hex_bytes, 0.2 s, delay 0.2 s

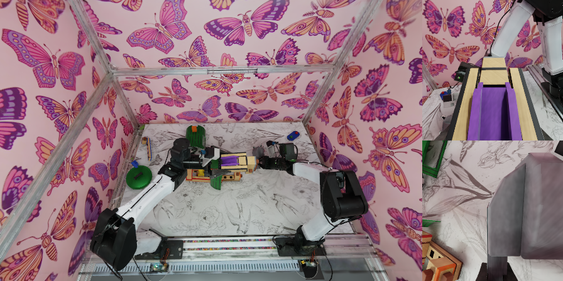R 246 820 501, -59 66 47, 80 53 26, 14. L 57 579 351, 100 5 -1, -2 22 -98, 66. Camera 888, -1 78 62, 100 1 0

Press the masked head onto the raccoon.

74C8556BF83D741894FFF800800800800800800BB5
